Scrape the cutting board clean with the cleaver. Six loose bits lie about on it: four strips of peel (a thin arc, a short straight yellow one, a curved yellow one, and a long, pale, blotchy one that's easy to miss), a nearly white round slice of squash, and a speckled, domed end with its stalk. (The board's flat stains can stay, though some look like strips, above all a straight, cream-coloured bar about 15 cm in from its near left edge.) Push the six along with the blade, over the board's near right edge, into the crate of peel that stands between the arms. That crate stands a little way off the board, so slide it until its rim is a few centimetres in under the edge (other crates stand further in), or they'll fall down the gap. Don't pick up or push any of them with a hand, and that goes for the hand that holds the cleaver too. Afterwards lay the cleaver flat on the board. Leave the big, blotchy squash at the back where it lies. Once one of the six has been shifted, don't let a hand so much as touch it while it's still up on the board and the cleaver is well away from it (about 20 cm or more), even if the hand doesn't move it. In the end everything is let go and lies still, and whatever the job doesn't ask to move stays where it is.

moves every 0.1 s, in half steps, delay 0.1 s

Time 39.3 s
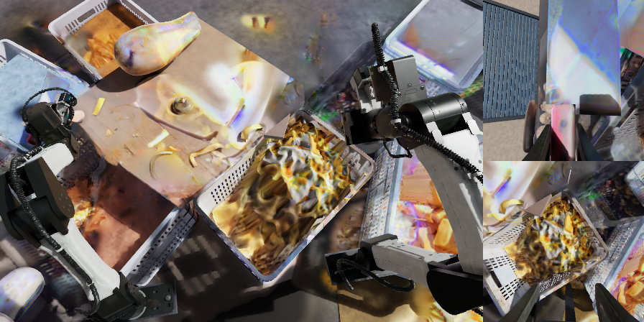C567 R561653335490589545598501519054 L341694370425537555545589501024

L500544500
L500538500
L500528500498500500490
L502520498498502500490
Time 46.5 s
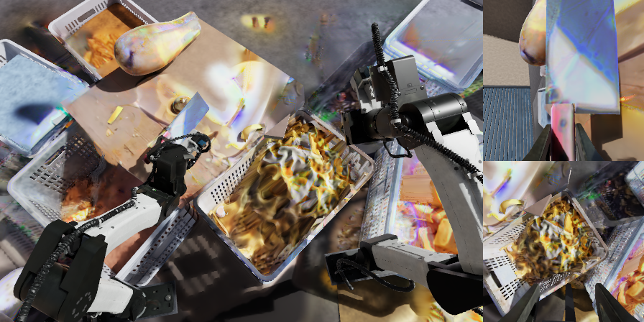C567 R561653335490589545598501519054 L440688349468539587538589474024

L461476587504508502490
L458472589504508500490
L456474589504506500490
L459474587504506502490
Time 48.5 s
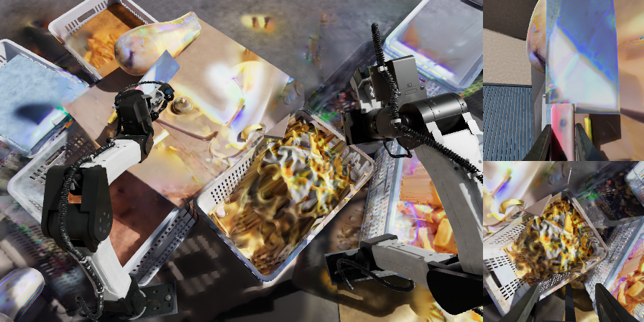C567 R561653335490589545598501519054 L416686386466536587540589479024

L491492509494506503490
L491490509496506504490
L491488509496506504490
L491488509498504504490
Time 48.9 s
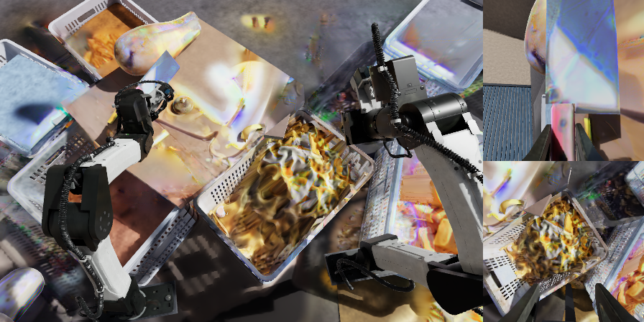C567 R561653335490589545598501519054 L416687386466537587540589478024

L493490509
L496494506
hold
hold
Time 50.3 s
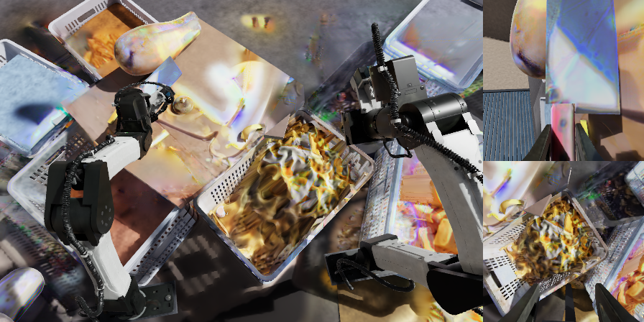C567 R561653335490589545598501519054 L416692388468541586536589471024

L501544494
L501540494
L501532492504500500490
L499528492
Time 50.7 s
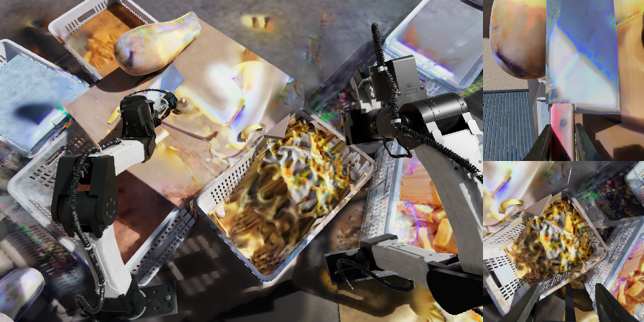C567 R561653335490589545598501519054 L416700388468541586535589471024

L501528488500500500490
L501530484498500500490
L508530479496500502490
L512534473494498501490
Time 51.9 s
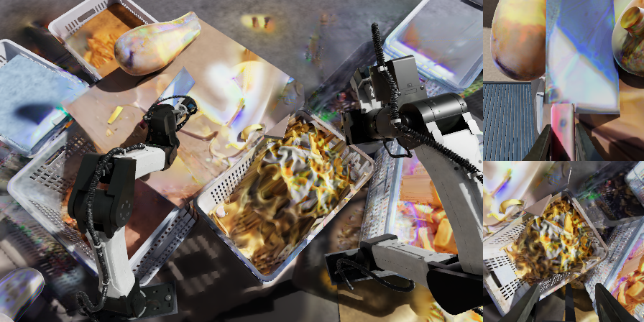C567 R561653335490589545598501519054 L429703383461537584537590477024

L556526432483490507490
L564526427483494507490
L576524426483500509490
L576524430481508508490
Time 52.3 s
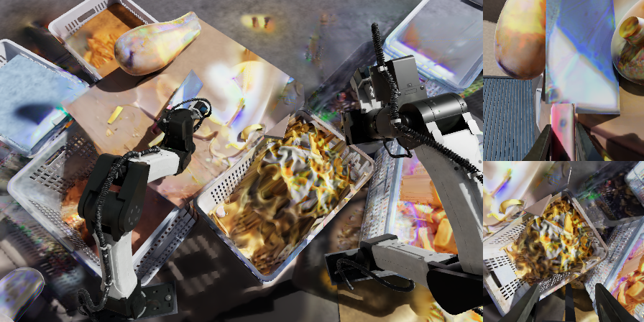C567 R561653335490589545598501519054 L438703379458536583538590480024

L572522434481514506490
L563522439481524506490
L561522445483532507490
L562520455483544507490
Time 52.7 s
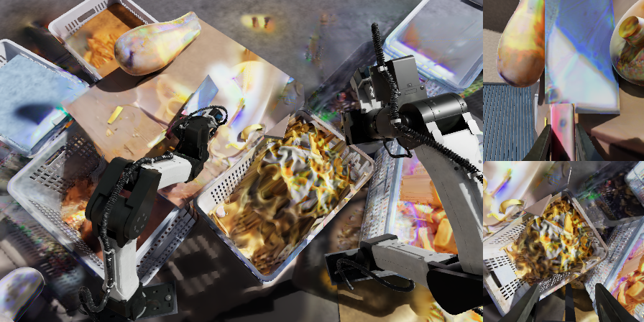C567 R561653335490589545598501519054 L449704375463537585537590477024

L573520466485556507490
L579518473485566509490
L578518475485570509490
L576518474483570511490
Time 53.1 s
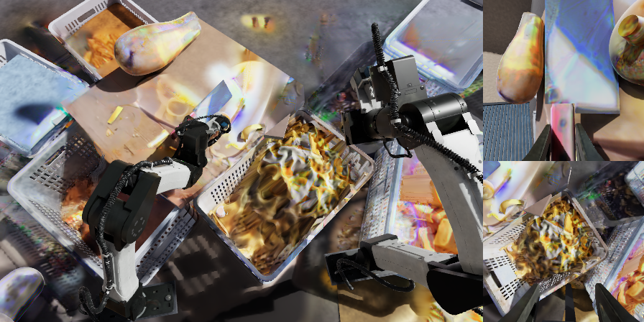C567 R561653335490589545598501519054 L456704374481538591532590469024

L573518472483568513490
L569522462485564513490
L566526451485562511490
L560532431487554509490
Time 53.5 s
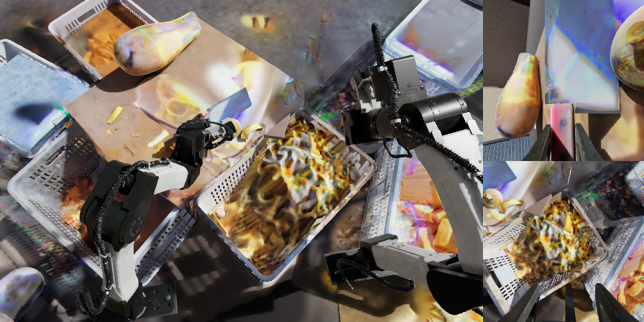C567 R561653335490589545598501519054 L465704374505539592522589461024

L557538415488548505490
L551538398490536503490
L552538386490528503490
L553540374488520503490
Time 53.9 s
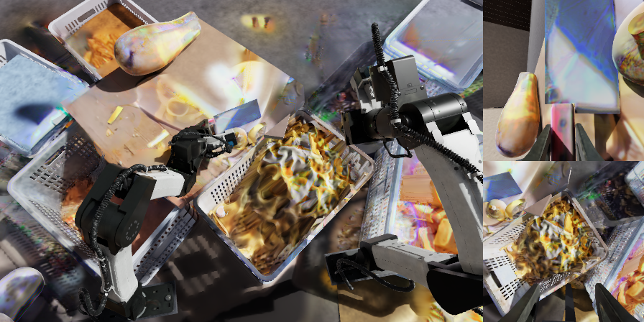C567 R561653335490589545598501519054 L470704367520537591516590460024

L551540372488512503490
L533536400486506503490
L518532407488496503490
L508528404488486505490
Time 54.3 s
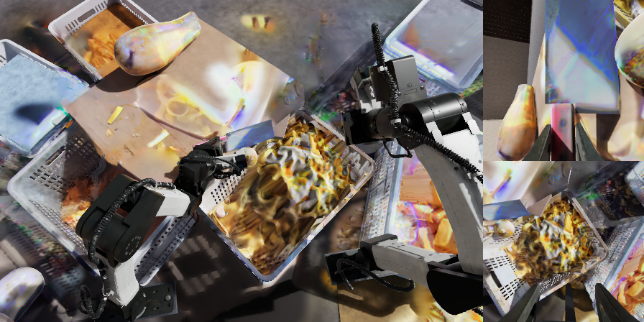C567 R561653335490589545598501519054 L479706354527537589513590459024

L501526416488486505490
L498524424488486505490
L490520433490484505490
L461470463496482500490
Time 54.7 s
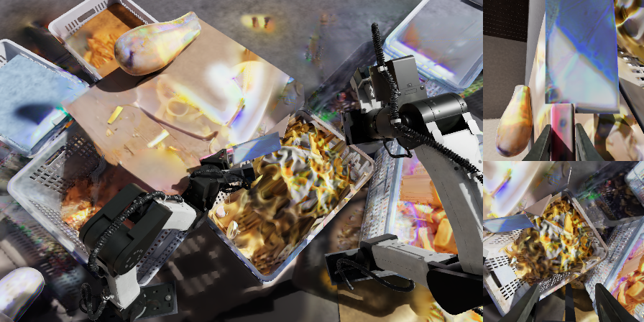C567 R561653335490589545598501519054 L483709344524540588512589456024

L442410499505480490490
L424386520511480487490
L407400526511478487490
L411442513502482494490
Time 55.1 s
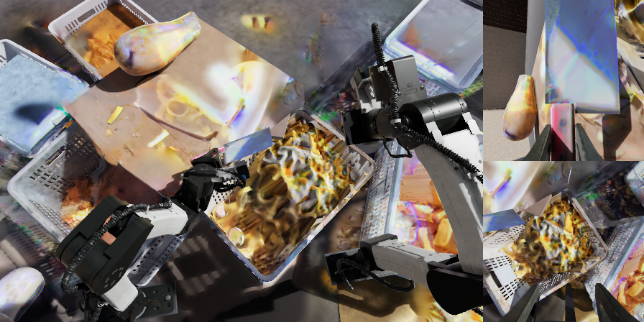C567 R561653335490589545598501519054 L476699344518538591516590459024

L414480499494486499490
L416490493492488501490
L414488493494490501490
L437486491496494502490
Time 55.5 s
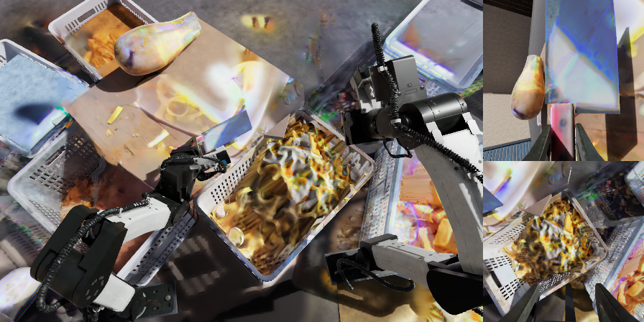C567 R561653335490589545598501519054 L461694348508538592522589461024

L439484491498494500490
L436484493498494500490
L422482495498492500490
L438484493500492500490
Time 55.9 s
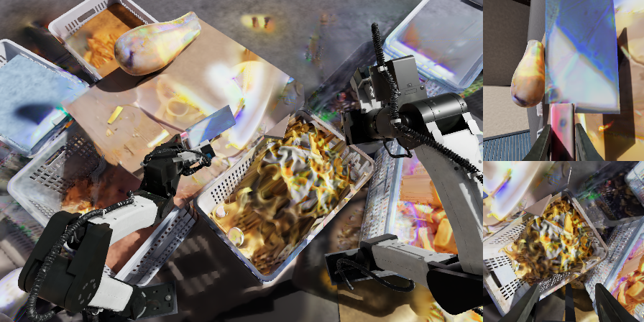C567 R561653335490589545598501519054 L450692351502540592524589461024

L440484493500494500490
L440486497502494500490
L430486500502494500490
L442482499502492500490
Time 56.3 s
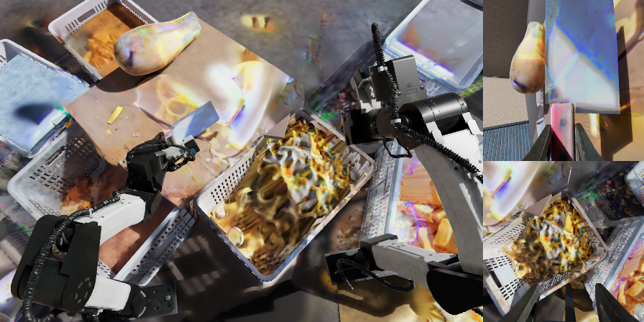C567 R561653335490589545598501519054 L438692353496541591527588462024

L446482503504494500490
L445482507504496498490
L434482517506494499490
L445482515506494499490
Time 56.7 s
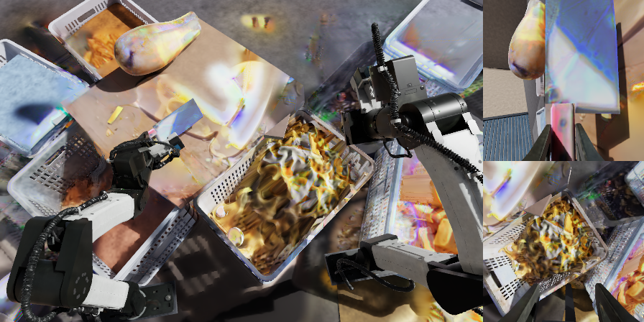C567 R561653335490589545598501519054 L426692354489541590529588463024

L446488518504494498490
L448496520502496498490
L434500523502494498490
L447498516502494500490
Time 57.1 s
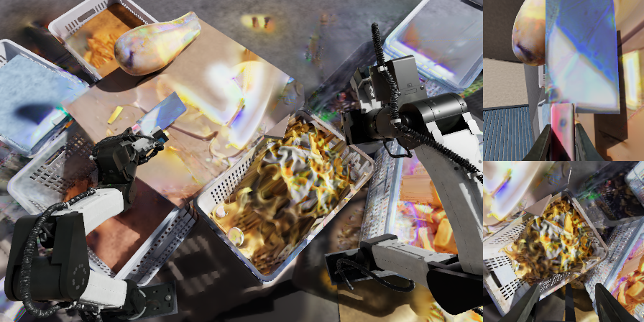C567 R561653335490589545598501519054 L415691357484540590532588466024

L447498516502494500490
L448496520504496500490
L434498526504494498490
L444496517504494500490
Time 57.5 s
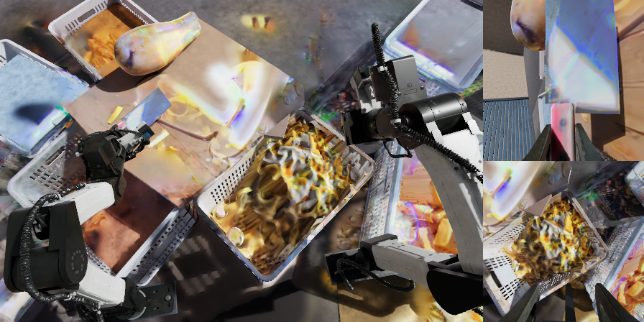C567 R561653335490589545598501519054 L403692360478541589534588468024

L444494517504494500490
L446492520504496500490
L434494526504494498490
L444496517504494500490
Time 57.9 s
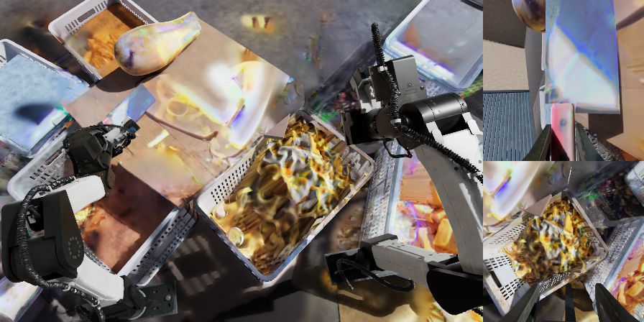C567 R561653335490589545598501519054 L392692363472540588536589471024

L445500515502492500490
L444504517500494500490
L436502523500492498490
L443502515500492498490
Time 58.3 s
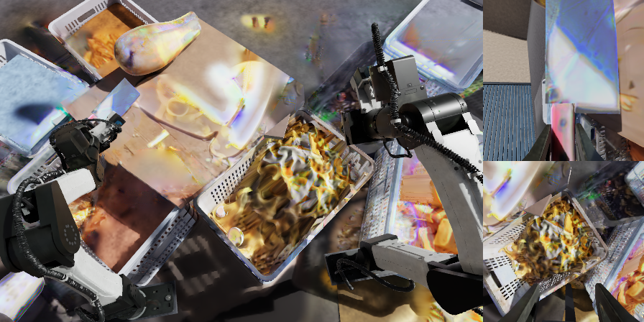C567 R561653335490589545598501519054 L380692366467538586537589475024

L453504512500494498490
L467508511498496498490
L471510512498498498490
L473508508498498498490
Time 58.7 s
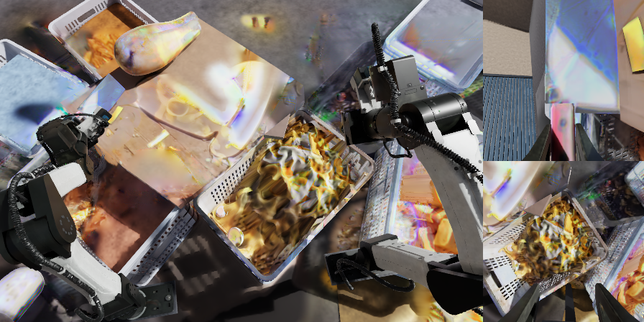C567 R561653335490589545598501519054 L371692369462538584539590478024

L477504506498498498490
L482504504
L488504505500500498490
L490506505
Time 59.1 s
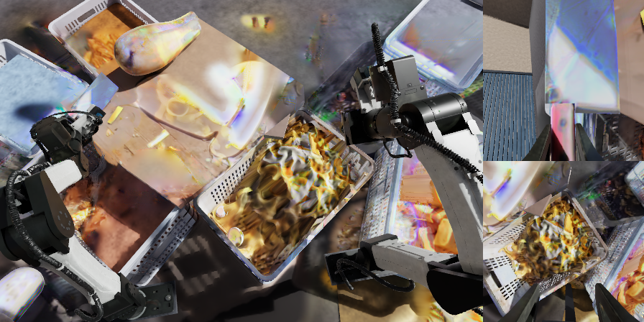C567 R561653335490589545598501519054 L366692370459538583539589479024

L490508505498500498490
L490504505
L492500503500500498490
hold
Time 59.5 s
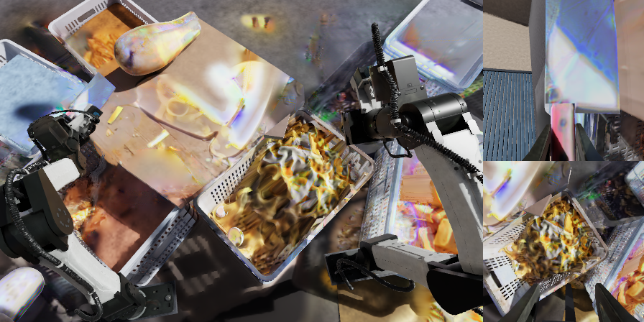C567 R561653335490589545598501519054 L363692371458538583540589479024

L502504502
L506506502
L506504502
L506502501
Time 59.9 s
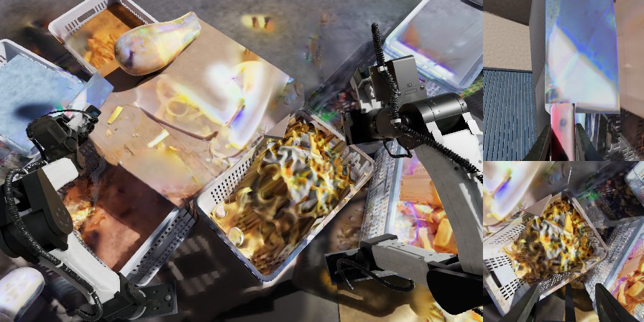C567 R561653335490589545598501519054 L363693371458538582540589479024

L506500501
L504500500
hold
hold
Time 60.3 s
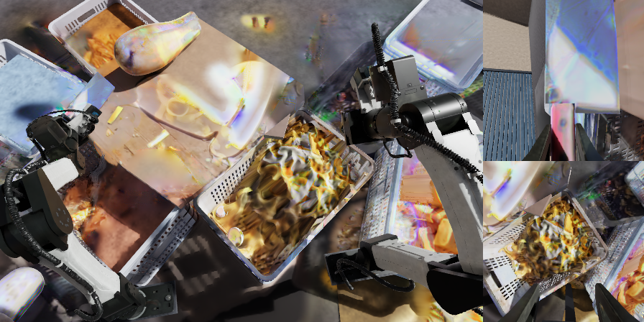C567 R561653335490589545598501519054 L363693371459538583540589479024

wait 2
L502518500500498500490
L502534500498496498490
L500544500
L498544498
L496532498504494502490
